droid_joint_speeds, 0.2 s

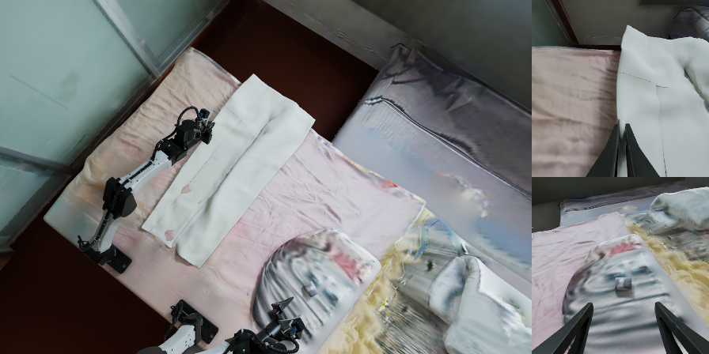R joints -50 80 49 -3 -23 -14, 307 -501 177, 78 -34 -52, -41 -91 -1, 79. L joints -3 151 127 -11 -4 -4, 698 206 70, 82 3 -57, 5 -100 2, 9. Camera 491 -248 1194, 13 11 -99, 58 -81 -1

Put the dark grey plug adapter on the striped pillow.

[-0.01, 0.00, -0.02, 0.03, -0.03, 0.03, 0.16, 0.04, 0.03, 0.07, -0.01, 0.01, -0.02, 1.00]
